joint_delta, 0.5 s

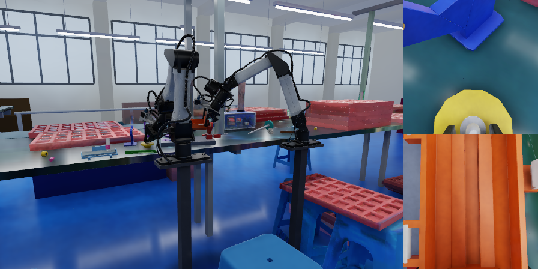R joints 48 111 82 -28 -1 -29, 324 57 106, 35 42 -84, 93 -28 25, 68. L joints -1 81 24 7 -22 -24, 313 370 40, 60 37 -71, 52 -85 0, 25. Camera -882 649 288, 89 -42 -18, -43 -90 0

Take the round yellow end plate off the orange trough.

R500500500500500500460 L468391500342480460501
